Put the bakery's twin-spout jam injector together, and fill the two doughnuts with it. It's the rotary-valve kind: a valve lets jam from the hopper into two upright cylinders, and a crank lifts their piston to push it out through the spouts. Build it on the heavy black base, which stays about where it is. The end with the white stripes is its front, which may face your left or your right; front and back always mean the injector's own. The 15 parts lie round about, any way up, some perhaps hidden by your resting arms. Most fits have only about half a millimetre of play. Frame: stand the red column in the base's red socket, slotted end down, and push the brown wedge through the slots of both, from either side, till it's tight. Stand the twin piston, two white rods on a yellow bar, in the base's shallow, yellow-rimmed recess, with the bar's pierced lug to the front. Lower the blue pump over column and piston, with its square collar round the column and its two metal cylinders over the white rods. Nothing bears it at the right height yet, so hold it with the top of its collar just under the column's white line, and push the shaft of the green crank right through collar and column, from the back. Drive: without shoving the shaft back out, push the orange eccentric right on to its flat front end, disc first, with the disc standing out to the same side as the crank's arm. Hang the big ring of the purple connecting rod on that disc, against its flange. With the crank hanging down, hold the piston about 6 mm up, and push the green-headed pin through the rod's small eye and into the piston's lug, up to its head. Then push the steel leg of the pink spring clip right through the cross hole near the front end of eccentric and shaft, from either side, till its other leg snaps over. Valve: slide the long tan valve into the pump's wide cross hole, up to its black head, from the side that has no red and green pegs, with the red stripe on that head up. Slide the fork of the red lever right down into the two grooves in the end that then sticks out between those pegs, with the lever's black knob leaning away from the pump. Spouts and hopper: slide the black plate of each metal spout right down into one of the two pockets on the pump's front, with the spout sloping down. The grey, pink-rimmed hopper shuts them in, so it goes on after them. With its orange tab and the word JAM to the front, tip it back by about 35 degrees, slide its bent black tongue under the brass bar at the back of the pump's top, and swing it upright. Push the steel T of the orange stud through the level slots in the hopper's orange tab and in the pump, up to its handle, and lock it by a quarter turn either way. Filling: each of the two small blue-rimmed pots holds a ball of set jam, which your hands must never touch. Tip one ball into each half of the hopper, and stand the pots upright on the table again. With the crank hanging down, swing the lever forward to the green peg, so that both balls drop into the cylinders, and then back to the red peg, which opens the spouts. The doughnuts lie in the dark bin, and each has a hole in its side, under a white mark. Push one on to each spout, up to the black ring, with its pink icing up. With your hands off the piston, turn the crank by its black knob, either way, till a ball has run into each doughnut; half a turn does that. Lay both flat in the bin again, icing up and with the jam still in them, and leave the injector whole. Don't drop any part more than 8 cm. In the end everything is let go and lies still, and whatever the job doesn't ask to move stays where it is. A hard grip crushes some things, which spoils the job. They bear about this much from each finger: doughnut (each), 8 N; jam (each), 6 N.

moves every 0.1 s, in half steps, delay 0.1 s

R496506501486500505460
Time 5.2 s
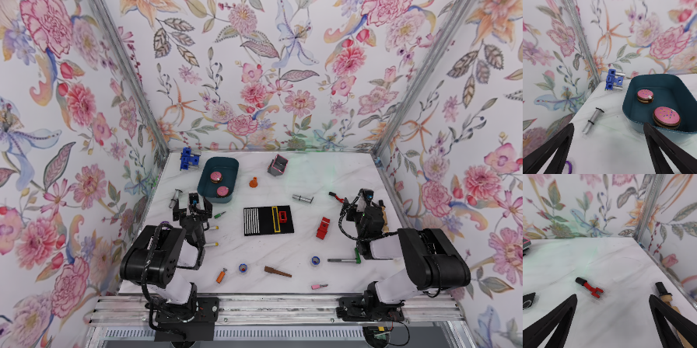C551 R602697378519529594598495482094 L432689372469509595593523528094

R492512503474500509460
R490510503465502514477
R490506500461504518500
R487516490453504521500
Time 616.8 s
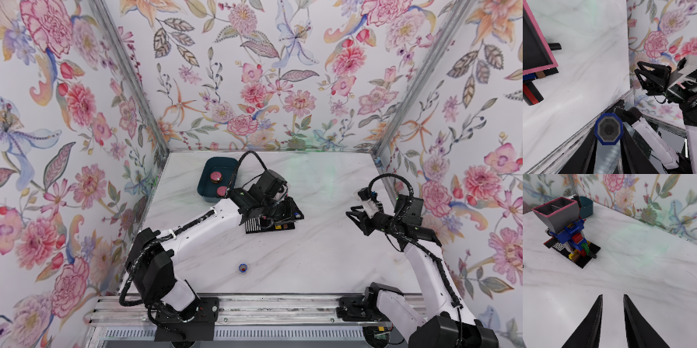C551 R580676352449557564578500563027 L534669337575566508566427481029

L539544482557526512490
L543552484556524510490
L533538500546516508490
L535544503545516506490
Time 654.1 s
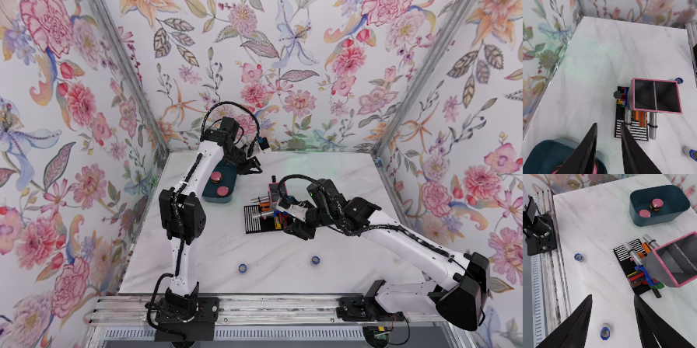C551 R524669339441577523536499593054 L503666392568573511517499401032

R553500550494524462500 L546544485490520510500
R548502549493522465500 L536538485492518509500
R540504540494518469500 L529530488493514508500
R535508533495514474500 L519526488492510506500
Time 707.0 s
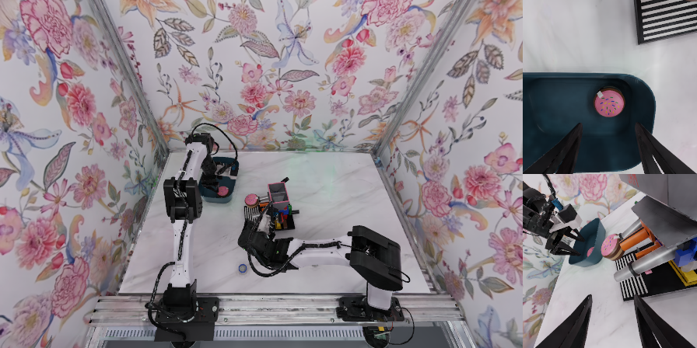C551 R494693350474547584584555495055 L454703401521598495488498401071

L500500503504514492500
L504498502504508492500
L505498504502506493500
L505498504501504492500
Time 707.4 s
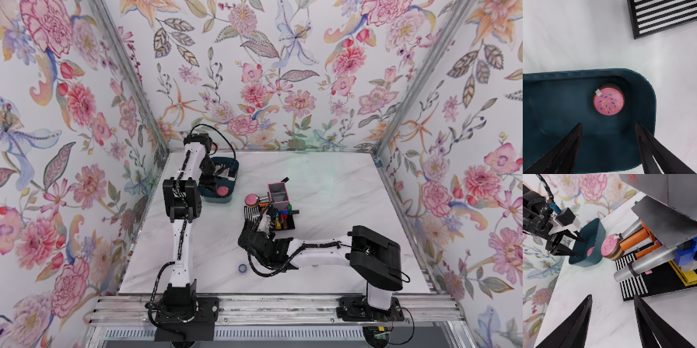C551 R494693350474547584584555495055 L453703401522597495483499401071

L504498502502502493500
hold
hold
hold
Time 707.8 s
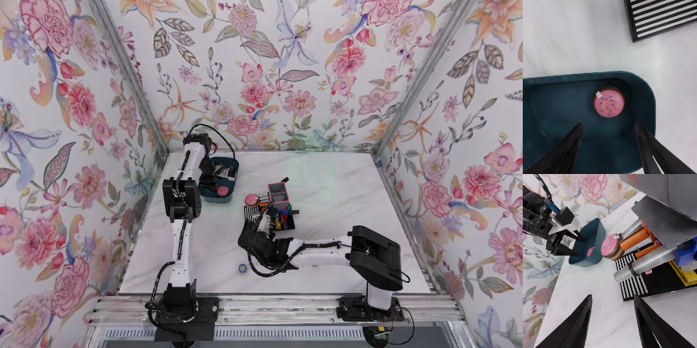C551 R494693350474547584584555495055 L454703400525597495482499402071

L500498503
hold
L498496501
L500492503
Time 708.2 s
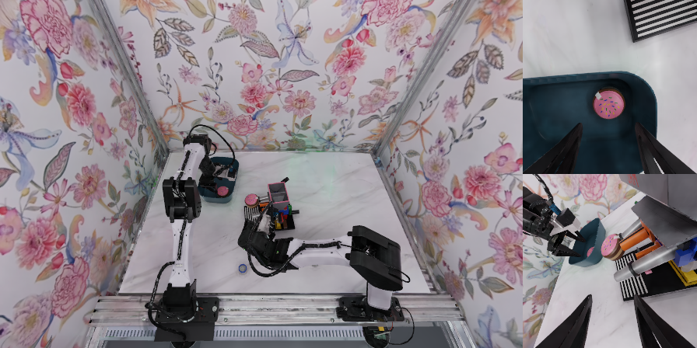C551 R494693350474547584584555495055 L454704401525597495482499402071

L500492503
L498492501
L498492501
L508510501498500501500
L514526499497502500500
L517530499
L516538498
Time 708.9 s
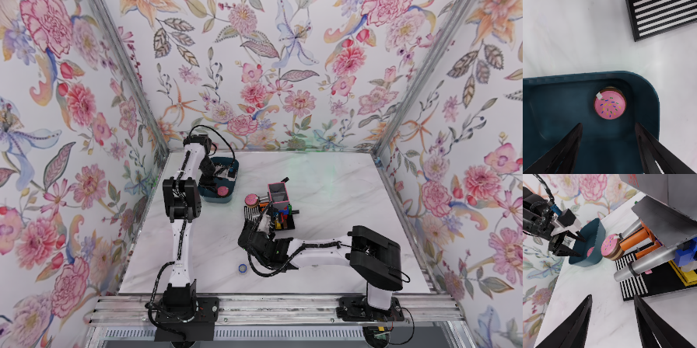C551 R494693350474547584584555495055 L454706401525597494482499402071

L518536501
L518536501
L520528503498500501500
L517520502
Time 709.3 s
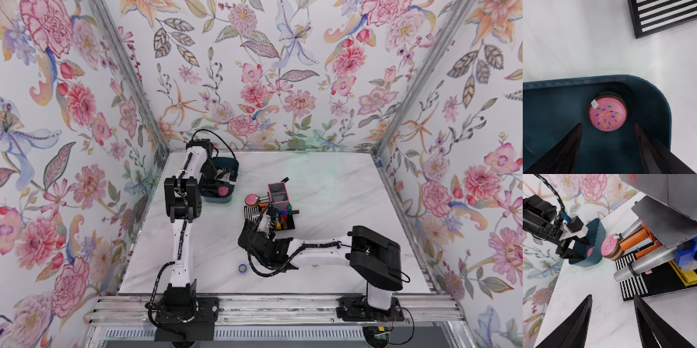C551 R494693350474547584584555495055 L455711400525597493481498402071

L515518503
L513524500
L513530497
L512528496
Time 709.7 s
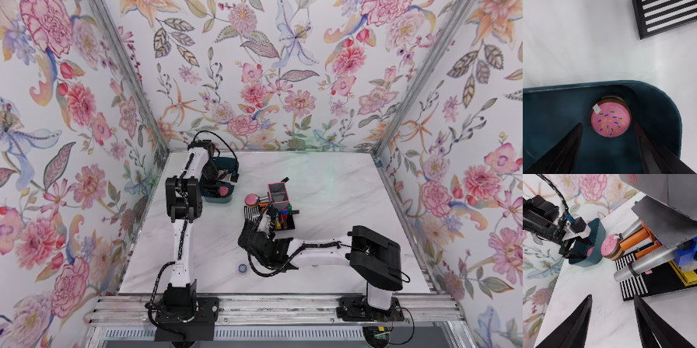C551 R494693350474547584584555495055 L456713401525597494481498402071

L513520497
L512514499
L510510500
L509510498
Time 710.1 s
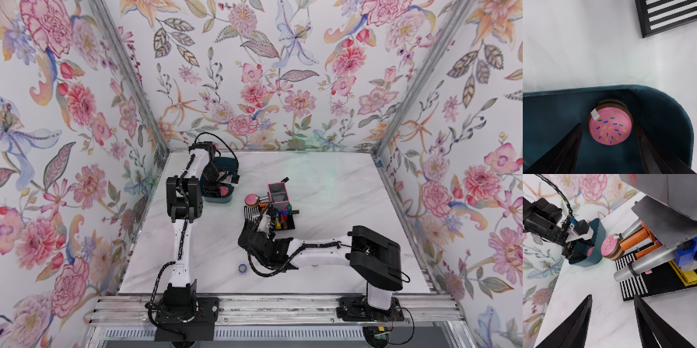C551 R494693350474547584584555495055 L456714401525597494481499402071

L509510496
L508510497
L505508496
L500506497
